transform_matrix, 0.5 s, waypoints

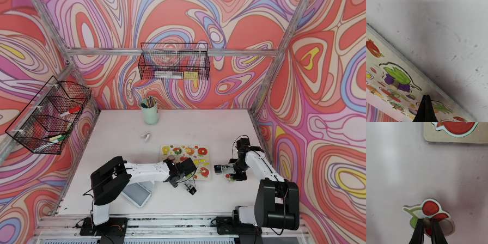R 213 -305 63, 3 11 -99, 100 -2 3, 12. L 233 -35 23, 38 -10 -92, -60 73 -32, 0. Camera -127 -48 895, 65 -1 -76, -1 -100 0
right matrix: 0.017 0.999 0.029 0.213 0.993 -0.020 0.115 -0.305 0.115 0.027 -0.993 0.063; gripper: 0.012
left matrix: -0.705 -0.599 0.381 0.233 -0.674 0.732 -0.096 -0.035 -0.221 -0.325 -0.919 0.023; gripper: 0.000

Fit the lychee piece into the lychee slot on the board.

right matrix: -0.058 0.998 -0.037 0.325 0.991 0.062 0.118 -0.174 0.120 -0.030 -0.992 0.061; gripper: 0.000
left matrix: -0.705 -0.599 0.381 0.233 -0.674 0.732 -0.097 -0.035 -0.221 -0.325 -0.920 0.023
